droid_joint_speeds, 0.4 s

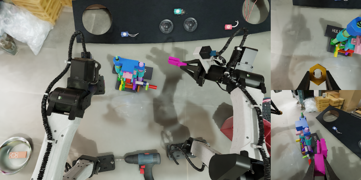R joints -24 78 71 -51 -65 -55, 328 -211 295, 57 74 -36, 79 -62 -1, 16. L joints -19 79 83 -61 -9 -11, 330 146 264, 55 -2 -83, -7 -100 -3, 27. Camera 87 17 829, 30 -5 -95, -15 -99 0

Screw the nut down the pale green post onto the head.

[0.00, 0.00, 0.00, 0.00, 0.00, 0.00, 1.00, -0.47, 0.69, 0.88, -0.05, -0.47, -0.58, 1.00]
